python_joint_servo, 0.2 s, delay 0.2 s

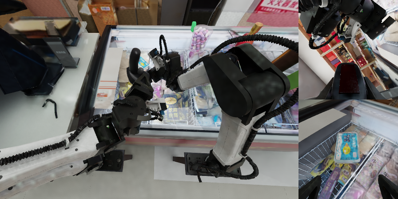R joints 25 120 55 33 -14 -8, 449 24 30, 65 57 -50, 66 -75 0, 93. L joints -56 62 19 29 -49 110, 270 55 182, 98 -11 -16, -8 52 -85, 43. Camera 23 10 545, 42 3 -90, 4 -100 -2
right.servo_j([0.440, 2.088, 0.962, 0.583, -0.243, -0.140])
right.gripper.move(0.093)
left.servo_j([-0.981, 1.090, 0.334, 0.510, -0.856, 1.915])
left.gripper.move(0.043)

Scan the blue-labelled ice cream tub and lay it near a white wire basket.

right.servo_j([0.469, 2.171, 1.078, 0.536, -0.183, -0.117])
left.servo_j([-0.981, 1.090, 0.334, 0.512, -0.856, 1.915])
left.gripper.move(0.020)
